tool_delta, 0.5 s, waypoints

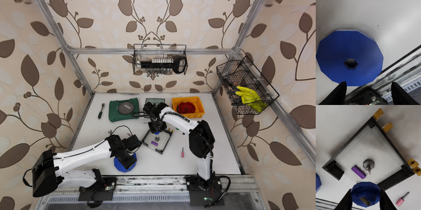R -6 767 403, -6 100 4, 95 4 32, 41. L -176 794 227, 1 100 1, 73 0 -68, 68. Camera 885, 0 78 63, 100 0 0

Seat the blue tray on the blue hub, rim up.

R491503524495493498489 L499500500500499500501
